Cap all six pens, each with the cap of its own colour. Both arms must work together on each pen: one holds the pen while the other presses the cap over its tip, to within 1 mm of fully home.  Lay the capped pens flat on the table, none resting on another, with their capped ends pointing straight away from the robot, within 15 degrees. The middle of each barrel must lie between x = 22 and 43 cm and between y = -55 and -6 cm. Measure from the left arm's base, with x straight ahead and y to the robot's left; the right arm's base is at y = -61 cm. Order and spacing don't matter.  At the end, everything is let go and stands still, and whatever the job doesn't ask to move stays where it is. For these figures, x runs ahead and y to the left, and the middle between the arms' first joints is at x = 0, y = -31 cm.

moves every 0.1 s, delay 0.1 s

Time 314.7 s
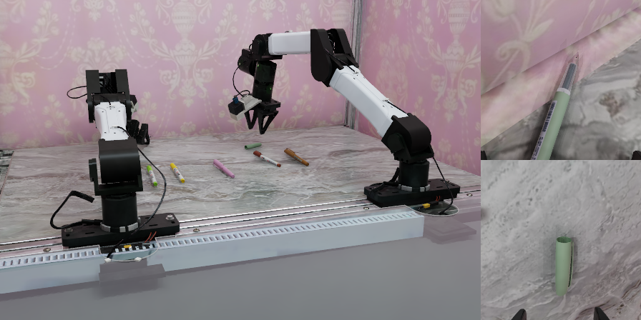C515 R513581628487598512431482571041 L419592645525557578595499470091

R500491500 L502510495496500499460
R500491500 L502510495496500499460
R500491500 L502510495496500499460
R500491500 L501510495496500499460
R500491500 L501510495496500499460
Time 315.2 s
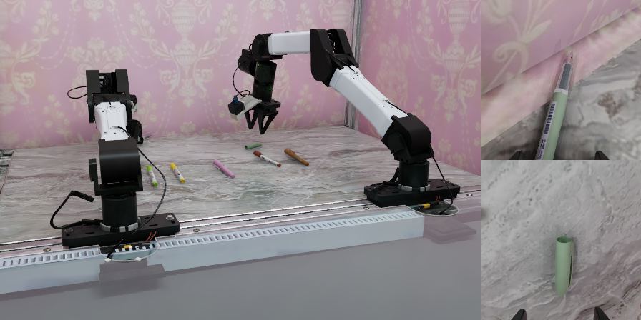C515 R513581628487598512431482571041 L420592646525557578595500470034

R500492500 L501510495496500499475
R500492500 L501510494495500499490
R500491500 L501510494495500499491
R500491500 L501510494496500499491
R500492500 L501510495496500499491
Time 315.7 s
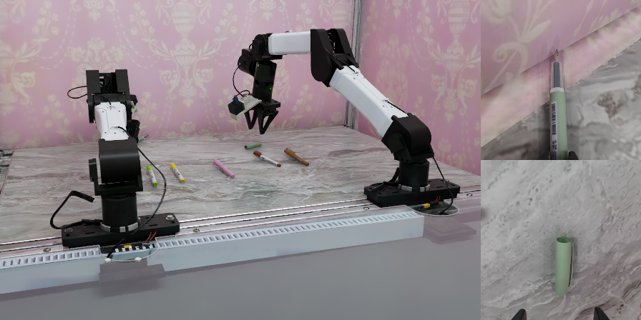C515 R513581628487598512431482571041 L420592646525557578595500470010

R500491500 L501510495496500499491
R500492500 L501510495496500499491
R500491500 L501510495496500499491
R500492500 L501510495496500499491
R500492500 L501510495496500499491
R500491500 L501510495496500499491
R500492500 L501510495496500499491
R500492500 L501510495496500499491
R500491500 L501510495496500499491
R500492500 L501510495496500499491
R500491500 L501510495496500499491
R500491500 L501510495496500499491
R500491500 L501510495496500499491
R500491500 L501510495496500499491
R500491501 L501510495496500499491
R500492501 L501510495496500499491
R500492500 L501510495496500499491
R500492501 L501510495496500499491
R500492500 L501510495496500499491
R500492500 L501510495496500499491
R500492500 L501510495496500499491
R500492500 L501510495496500499491
R500492500 L501510495496500499491
R500492500 L501510495496500499491
R500492500 L501503489496500499491
R500492500 L502496483496500499491
R500492500 L502485473495500499491
R500492500 L501473467495499499491
R500492500 L499469472497499500491
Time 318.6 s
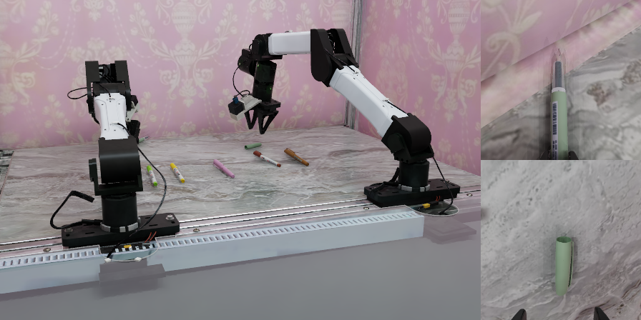C515 R513581628487598512431482571041 L421592641526559577595498469010

R500491500 L502461473499500499491
R500492500 L504453474502501499491
R500492500 L502453481504500499491
R500492500 L509451483506502498491
R500492500 L516448485508503496491
